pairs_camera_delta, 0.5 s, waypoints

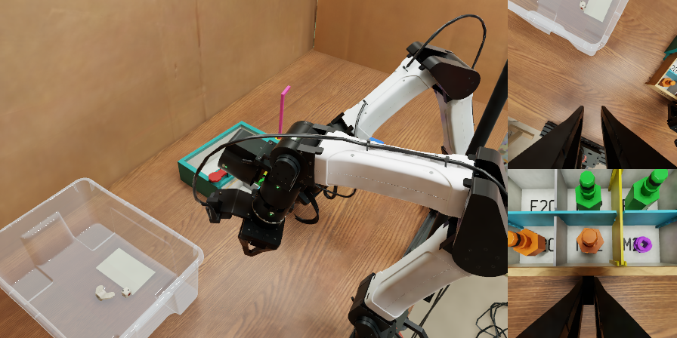R 107 74 1048, -32 47 82, 65 -52 55, 12. L -4 137 731, -28 68 68, 17 -66 73, 25. Camera 779, 0 -75 -66

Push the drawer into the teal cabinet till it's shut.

R: position x=-15 y=-6 z=+3 rotation rx=-0.6 ry=+0.0 rz=+0.3 grip=-12 | L: position x=+0 y=+0 z=+0 rotation rx=-0.1 ry=+0.0 rz=+0.0 grip=-1
